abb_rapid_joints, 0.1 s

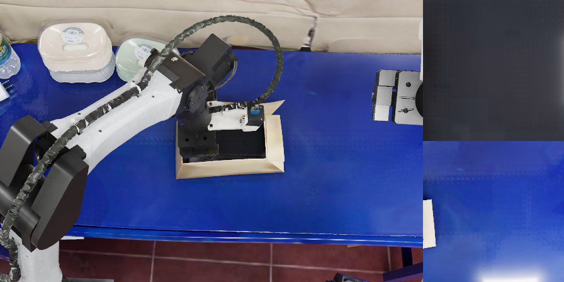R joints -13 78 98 -85 -5 -10, 274 -298 306, 44 -1 -90, -3 -100 0, 93. L joints -38 113 86 -56 9 48, 298 -13 69, 0 -20 -98, -100 -6 1, 74. Camera -26 -35 917, 35 1 -94, 4 -100 0
T_ROB_R: MoveAbsJ [-13.5,78.1,98.5,-84.7,-5.1,-10.4], vmax, fine, tool0;
T_ROB_R: g_MoveTo 93.2;
T_ROB_L: MoveAbsJ [-37.7,112.8,85.5,-55.8,9.2,48.2], vmax, fine, tool0;
T_ROB_L: g_MoveTo 73.6;

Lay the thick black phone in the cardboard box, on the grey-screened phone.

T_ROB_L: MoveAbsJ [-37.7,112.9,85.1,-55.1,9.4,47.9], vmax, fine, tool0;
T_ROB_L: g_MoveTo 31.8;
